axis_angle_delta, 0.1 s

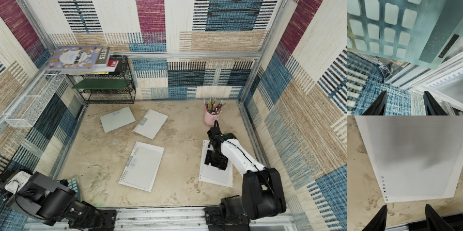R 213 -270 81, -2 -1 -100, -34 -94 1, 55. L 52 530 68, -19 20 -96, -75 -66 2, 51. Camera -116 -61 905, 63 -1 -78, -2 -100 0

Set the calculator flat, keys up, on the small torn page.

right position: 0.0 0.0 0.0; gripper: 5.5
left position: -0.1 -0.1 -3.2; rotation: -0.18 0.08 0.98 1.2; gripper: 4.6
